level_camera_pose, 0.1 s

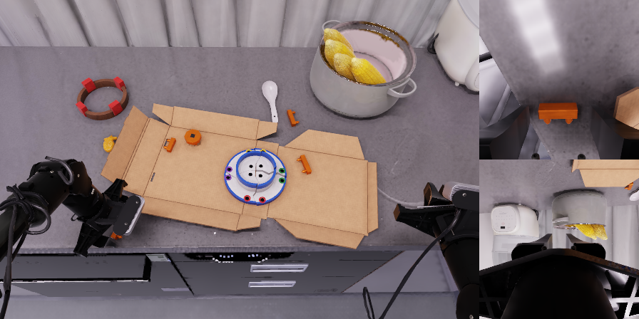R 338 509 246, 17 40 90, -98 -1 19, 17. L -263 695 247, 13 99 -3, 32 -1 95, 61. Camera 711, 0 85 52, 100 0 0
R584627312517540590402499519017 L434674312513599497532499595061

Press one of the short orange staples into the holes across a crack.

L434674312513599497532499595021
